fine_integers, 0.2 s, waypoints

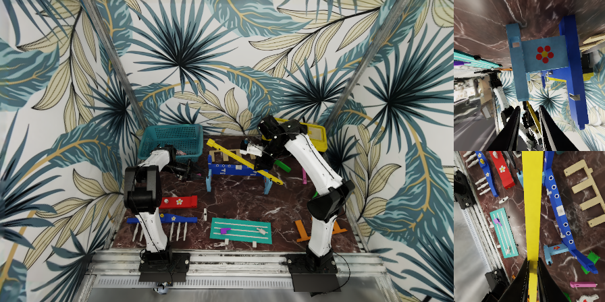R 316 -71 258, 1 33 -94, 93 -35 -11, 14. L 348 173 140, -1 -90 -43, 99 -7 13, 30. Camera -114 68 893, 63 -1 -78, 0 -100 2
31610,-7124,25786,-23583,-16082,-2826,1356,34845,17251,13951,16230,13853,-8888,3020

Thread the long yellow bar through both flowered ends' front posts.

33776,-4894,27262,-23258,-13841,-3481,0,34931,16066,18105,17841,12833,-7276,2926
